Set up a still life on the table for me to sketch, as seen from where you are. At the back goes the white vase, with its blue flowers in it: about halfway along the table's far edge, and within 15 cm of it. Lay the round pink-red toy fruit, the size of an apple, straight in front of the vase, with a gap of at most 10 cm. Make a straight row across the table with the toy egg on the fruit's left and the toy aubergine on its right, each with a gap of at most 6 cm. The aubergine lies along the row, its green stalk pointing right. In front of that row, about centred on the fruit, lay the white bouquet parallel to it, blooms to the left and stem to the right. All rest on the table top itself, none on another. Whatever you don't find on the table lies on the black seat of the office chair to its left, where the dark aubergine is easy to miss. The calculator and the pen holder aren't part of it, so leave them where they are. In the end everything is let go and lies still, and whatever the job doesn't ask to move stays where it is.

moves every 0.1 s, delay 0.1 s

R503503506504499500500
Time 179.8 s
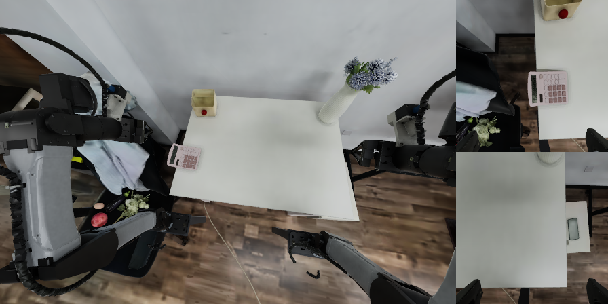C567 R592607291507589545599500487093 L417605316506587549599502484093

R507507513508499499500
R513512526516497498500
R517512538524495497500
R521509547531494496500
R522504555535492495500
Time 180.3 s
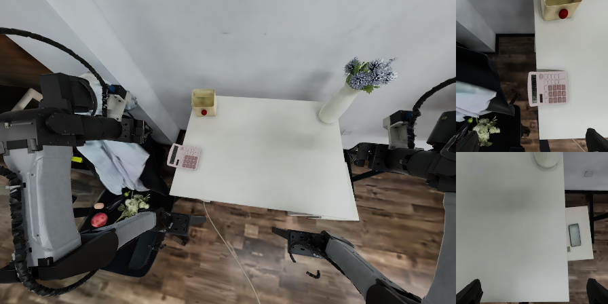C567 R596616295506585552599501486093 L417605316506587549599502484093

R522499558537492495500
R522494559538491494500
R522491558538491494500
R521489556537491494500
R521489554535491494500
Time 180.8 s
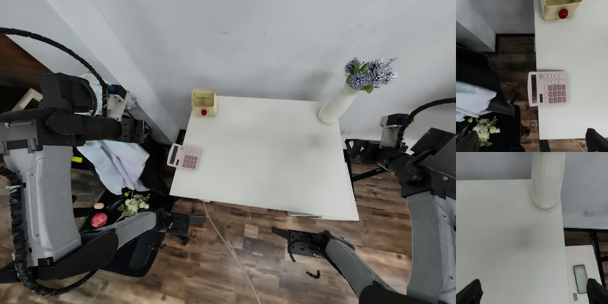C567 R605627311505564577599504491093 L417605316506587549599502484093

R519489550534492495500
R518487546533493496500
R516485542533493496500
R515484539532493496500
R514483536532494497500
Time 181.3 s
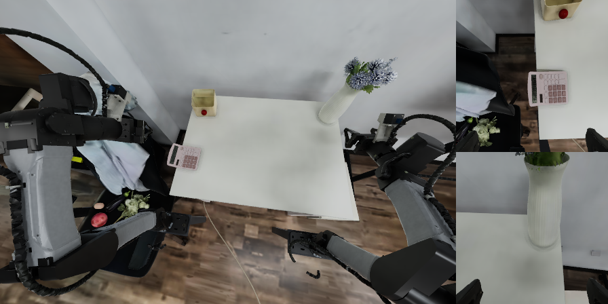C567 R613634327500539592600504498093 L417605316506587549599502484093

R512482535532494497500
R510482533532494497500
R508481535532493497500
R507481537533493497500
R503475538529494497500
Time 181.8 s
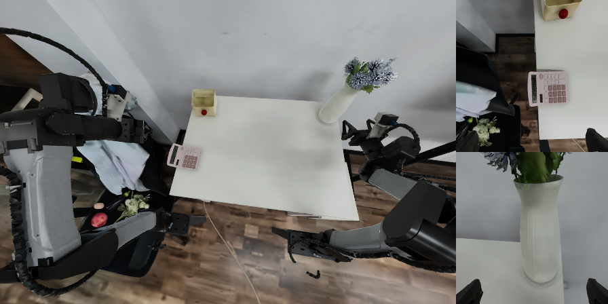C567 R619641341495513599600506504093 L417605316506587549599502484093

R499468536525495496500
R496467521518497496500
R500473509512500496500
R503485500507501498500
R502491500504501499500
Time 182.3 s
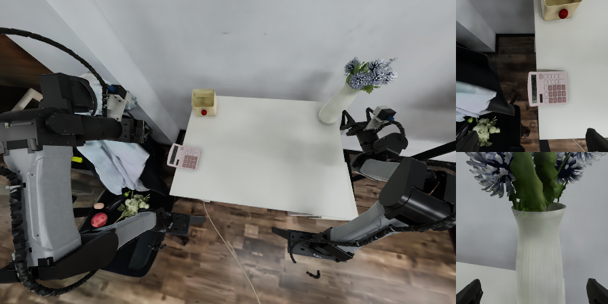C567 R620637351491494599600502509093 L417605316506587549599502484093

R502493501503501500500
R502494501
R502494501
R502494501
R502494501
R502494501
R502495501
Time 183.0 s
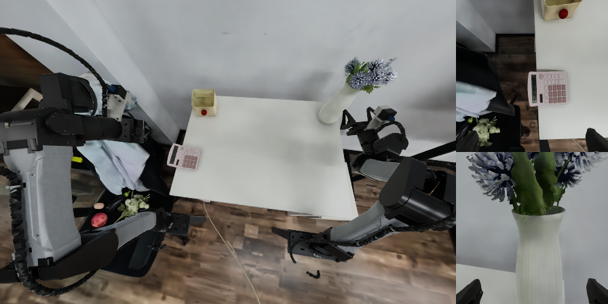C567 R620636351492492599600502508093 L417605316506587549599502484093

R501496501
R501498501
hold
hold
hold
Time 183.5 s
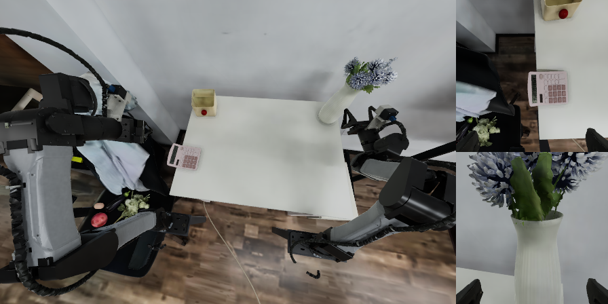C567 R620635351492491599600502508093 L417605316506587549599502484093

hold
R500502506
R501502511
R502503521
R501505529
R498508536
R497512538496500501500
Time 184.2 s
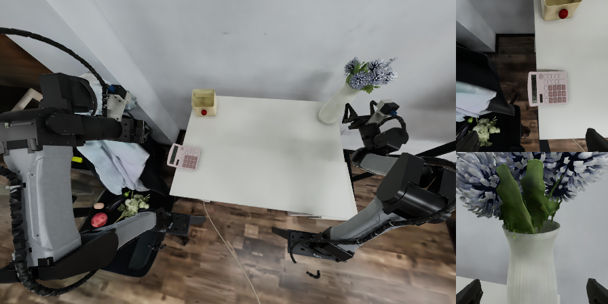C567 R622633358492487599600500508093 L417605316506587549599502484093

R497516539495501502500
R498520540494501502500
R498523536493502503500
R498525531492502503500
R499525523492502502500
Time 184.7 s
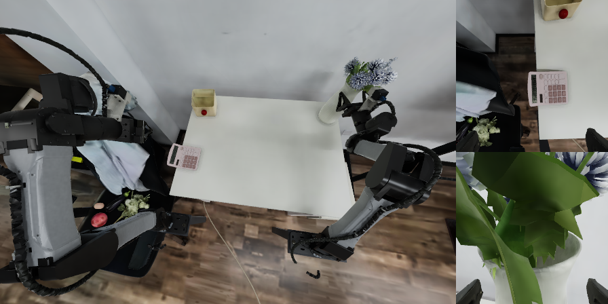C567 R621635373492488599600502508093 L417605316506587549599502484093

R499523519493501502500
R500509509496501500500
R499495502499500498500
R499493499500500497460
R498493499500499497460
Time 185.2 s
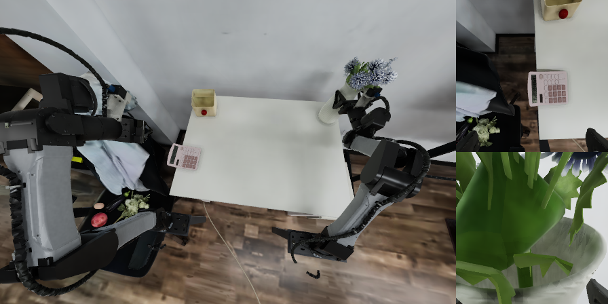C567 R621639378494491599600504507084 L417605316506587549599502484093

R498493499500499497460
R498493499500499498460
R498493499500499498460
R498493499500499498460
R498480498504500496490
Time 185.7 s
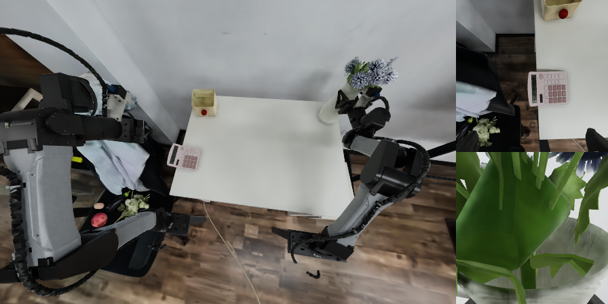C567 R621639378493491599600503507069 L417605316506587549599502484093

R497467497508500494490
R497455496512500493490
R497443494516500491490
R497430493517500490490
R496418491519500489490
R495404491519500489490
R494392490519500490490
R480389491518499491490
R467392491517499492490
R451413493515498494490
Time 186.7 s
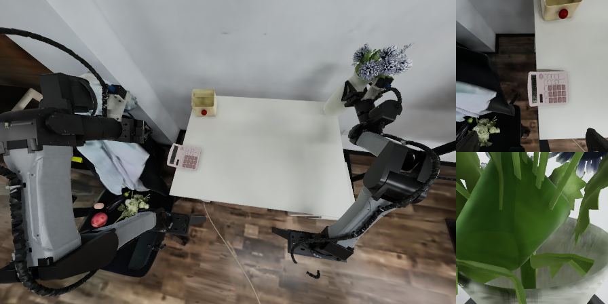C567 R620624378493486599600500507069 L417605316506587549599502484093

R439432496513497495490
R436450496512498496490
R439462495510499497490
R445466493510501498490
R448461492511501498490
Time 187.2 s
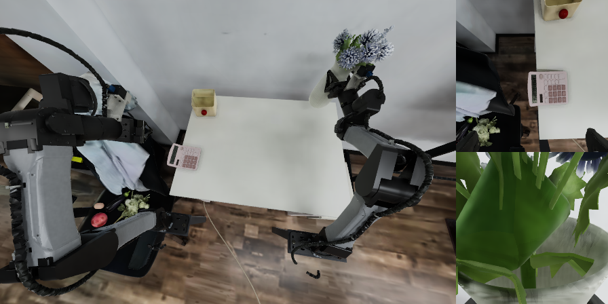C567 R595615381486483597599499514069 L417605316506587549599502484093

R449455491513502499490
R448450490515501499490
R447449490515501499490
R447449490515501500490
R449450490515501500490
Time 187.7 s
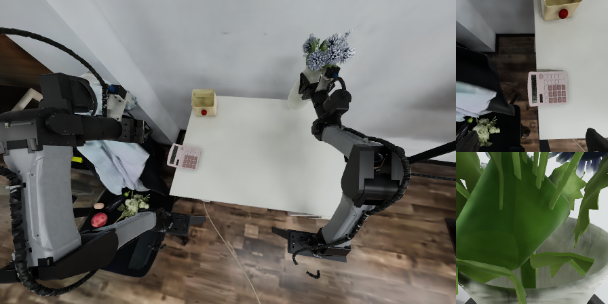C567 R571618384482485597598501518069 L417605316506587549599502484093

R449450491515501501490
R450451493515501501490
R451452496515501502490
R451460499514501502490
R452473501512501502490
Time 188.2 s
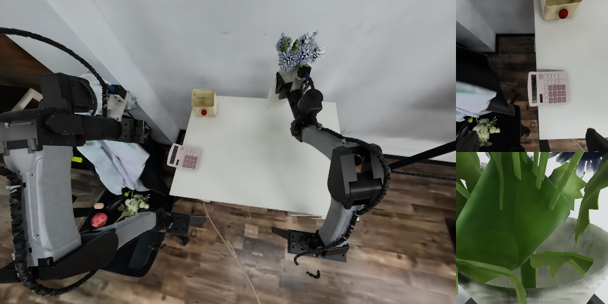C567 R547614384479482596598501522069 L417605316506587549599502484093

R464493501510502502490
R475504501510502502490
R491502499511503502490
R501492498513503502490
R507477496516503503490
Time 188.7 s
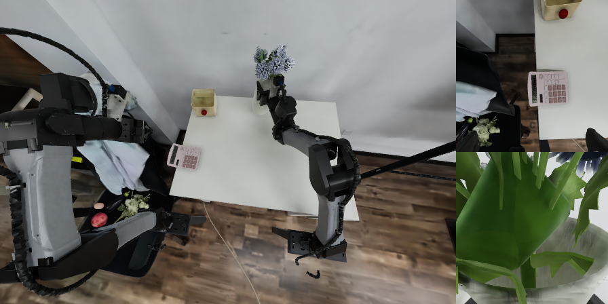C567 R531628386476487596597502524069 L417605316506587549599502484093

R506468493518502503490
R505470494516502503490
R505477495512501502490
R504488497507501500490
R503497498504501499490
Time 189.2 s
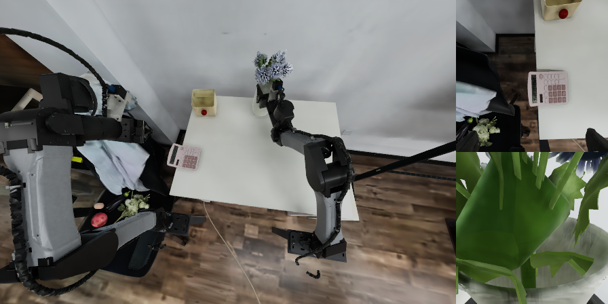C567 R532632387478485596597502522069 L417605316506587549599502484093

R503505498501501499490
R503513499498501498490
R503515499497501498490
R503512499498501498490
R503504498
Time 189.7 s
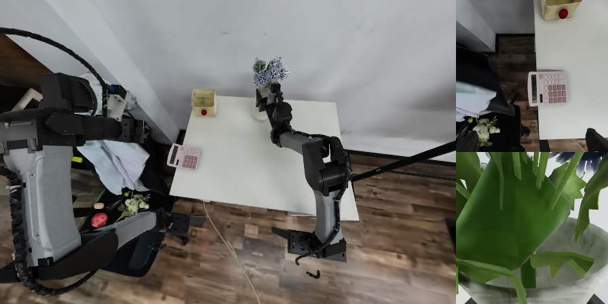C567 R532639387478492597597501522069 L417605316506587549599502484093

R503503498
R503503498
R503503498
R503503498
R503503498
R503503499
R503503499
R502503500
R502503500
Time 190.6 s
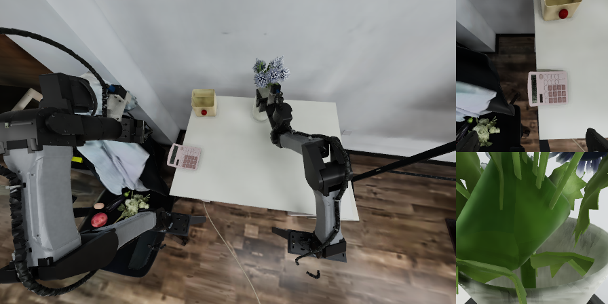C567 R532639387478491597598501522069 L417605316506587549599502484093

R502503500
R502503500
R502503500
R502503500500500498525
R502503500500500498525
R502503500500500499522
R501504500
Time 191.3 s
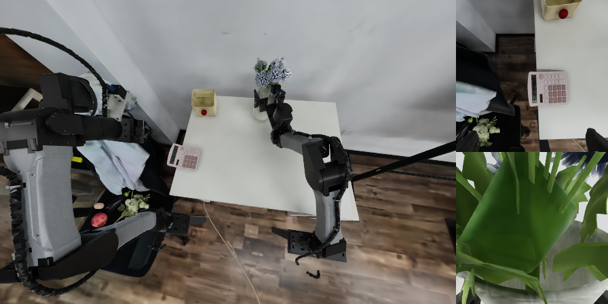C567 R532638387478490597598500522092 L417605316506587549599502484093

R500504500
R499505500
R502505491 L491507497499496500500
R504503481 L482515494498492500500
R508500465 L465529487497483500500
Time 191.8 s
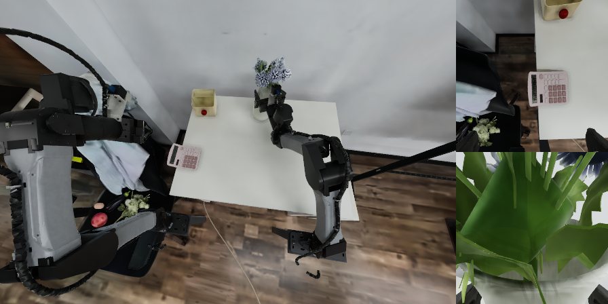C567 R533641385478491597598500522092 L417606316505587549599502485093

R510482454 L451538482497477500500
R519458443499502500500 L442543479497472500500
R526447437495504500500 L439544480498471501500
R531448441488505499500 L439545482498471501500
R534460449482506498500 L439545482499471501500
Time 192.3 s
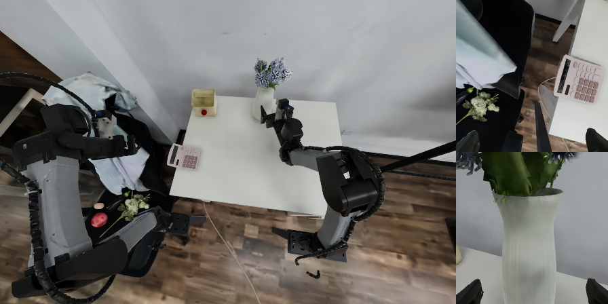C567 R539638364480502598598499520092 L396624307491591540598502518093

R535482455475507497500 L439545482500471501500
R534503456469507496500 L438544482500470502500
R534514453466506496500 L438545482500470502500
R534516449465506497500 L437547481499470502500
R536513445466507499500 L437549479499470502500
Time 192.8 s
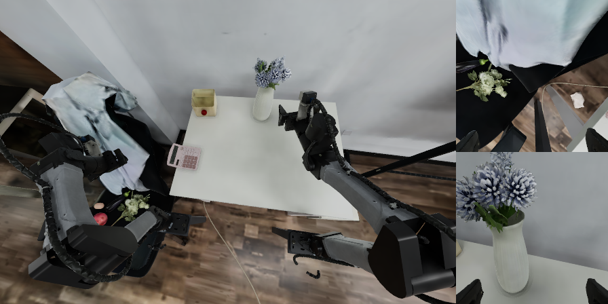C567 R553621347490520597599498511092 L373644297478593529583502555093

R536506443468507500500 L437549478499470503500
R537498441469507501500 L436548477500470504500
R537495438469507501500 L436549476500469505500
R535494434468506502500 L436549474500469505500
R533496431467505503500 L437550473499468506500
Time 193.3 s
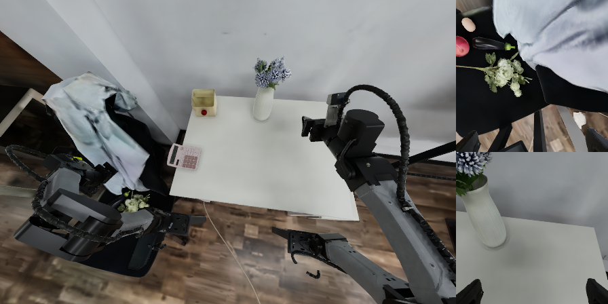C567 R570616328503549587600497499092 L350665287470594515556505583093

R532498428466505504500 L438550472500468506500
R531497425465504504500 L438550471500467507500
R528496423465503505500 L437548470501467508500
R525496423465502506500 L434545470501466510500
R516503434468501507500 L434544469502466512500
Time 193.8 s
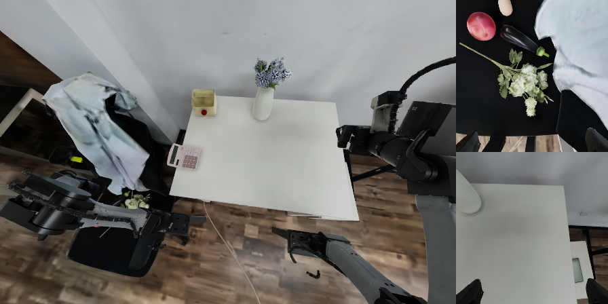C567 R589606308512572568599496486092 L329689275467594499520508598093

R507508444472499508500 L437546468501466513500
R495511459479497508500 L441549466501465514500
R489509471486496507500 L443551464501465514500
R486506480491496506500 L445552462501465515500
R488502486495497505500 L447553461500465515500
